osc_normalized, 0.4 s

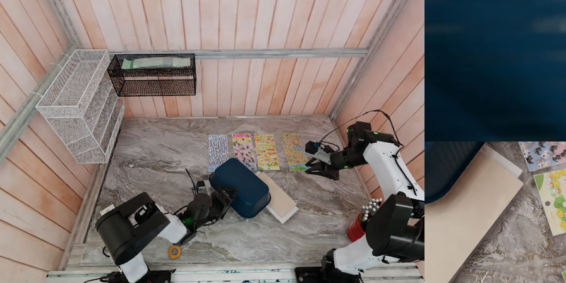R 313 -278 193, 24 58 -78, 95 -30 7, 25. L 262 -9 89, 60 -74 -31, 19 -25 95, 75. Camera -108 68 874, 63 -1 -78, -2 -100 -1

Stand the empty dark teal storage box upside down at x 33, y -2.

[-0.140, -0.005, 0.183, -0.059, -0.146, -0.124, 0.45, 0.042, 0.288, 0.001, 0.001, 0.009, 0.009, 0.24]
